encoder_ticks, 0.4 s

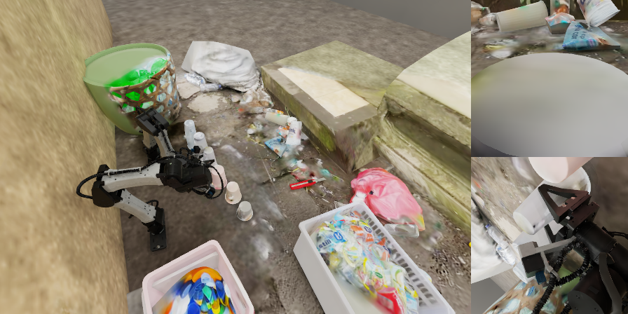R joints -8 69 72 -77 -47 54, 233 -140 268, 29 70 -65, -71 -29 -64, 93. L joints -54 111 25 69 -71 -15, 315 71 97, 95 31 -9, 31 -95 -1, 66. Camera 251 -718 1034, 17 62 -77, 96 -27 0
1953,2835,2872,1167,1510,2667,93,1436,3307,2331,2838,1243,1875,66

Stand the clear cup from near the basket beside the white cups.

1953,2835,2872,1167,1510,2667,94,1429,3313,2319,2886,1211,1856,64
